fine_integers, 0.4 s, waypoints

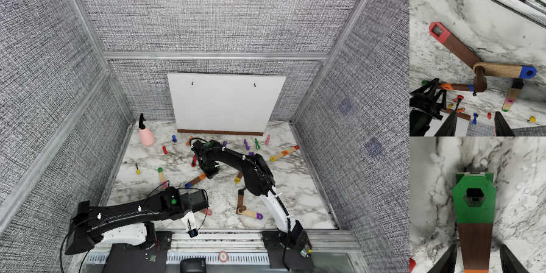R 320 39 16, 0 2 -100, -84 -55 -1, 50. L 122 133 126, 40 -6 -92, -32 93 -20, 43. Camera -124 59 886, 64 0 -77, 0 -100 0
32004,3934,1598,-27489,14872,208,4987,12153,13312,12585,-5040,26994,-1875,4330

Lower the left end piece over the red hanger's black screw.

32371,3197,5676,-27637,14696,-133,5028,12712,13262,9312,-5480,27041,-1940,3806
